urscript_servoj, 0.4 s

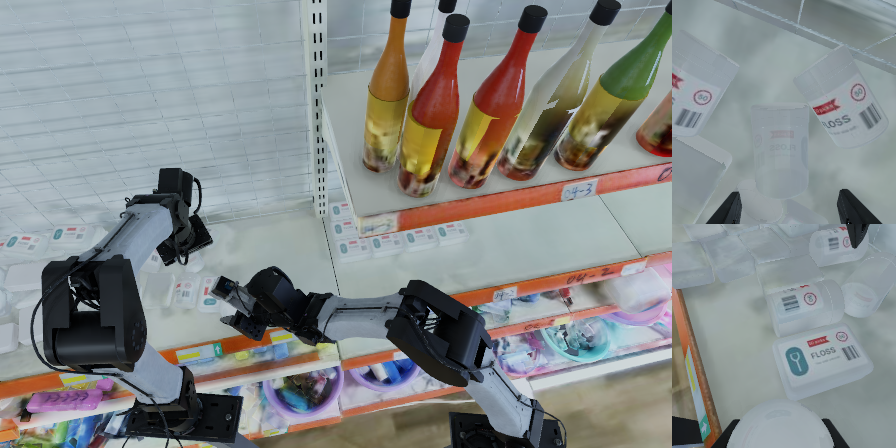R joints 68 130 82 15 -8 -5, 203 256 55, 18 82 -54, 98 -22 -1, 49. L joints 7 92 61 -44 -9 -30, 328 374 84, 24 18 -95, 60 -80 0, 60. Camera -112 27 885, 55 2 -83, 7 -100 2
servoj([1.1898, 2.2683, 1.4294, 0.2579, -0.1357, -0.0926]) # right
rq_move(124) # right
servoj([0.1156, 1.6009, 1.0617, -0.7695, -0.1493, -0.5197]) # left
rq_move(93) # left

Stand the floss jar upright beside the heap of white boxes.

servoj([1.1883, 2.2685, 1.4303, 0.2473, -0.1420, -0.0972]) # right
rq_move(225) # right
servoj([0.1156, 1.6009, 1.0617, -0.7762, -0.1522, -0.5213]) # left
rq_move(94) # left
